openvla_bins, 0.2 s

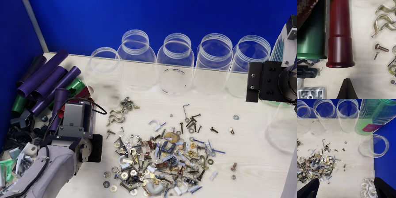R 242 -19 595, 8 6 100, 99 11 -8, 92. L -166 127 845, -4 11 99, 100 6 3, 0. Camera 811, 0 -53 -85

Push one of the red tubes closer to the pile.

128 128 128 128 128 128 255 128 128 128 127 128 128 0
